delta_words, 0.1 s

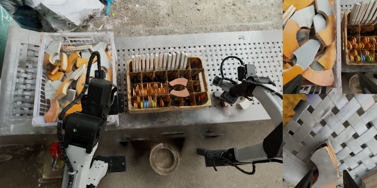R 465 863 207, -8 100 4, 64 2 77, 51. L -119 603 132, -3 87 48, 100 1 5, 94. Camera 914, 2 97 24, 100 -2 0

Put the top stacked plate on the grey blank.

R right 0 tipaway 0 close 1 L right 0
